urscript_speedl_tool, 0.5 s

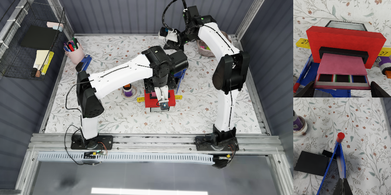R 91 647 642, -68 71 17, 3 -19 98, 0. L 51 647 394, 6 98 21, -99 9 -12, 77. Camera 840, -1 88 47, 100 1 0

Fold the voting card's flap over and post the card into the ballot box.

speedl(in_tool([0.000, 0.000, 0.000, 0.00, 0.00, 0.00]), a=5) # right
rq_move(255) # right
speedl(in_tool([-0.001, 0.000, 0.004, 0.00, 0.00, 0.00]), a=5) # left
rq_move(153) # left
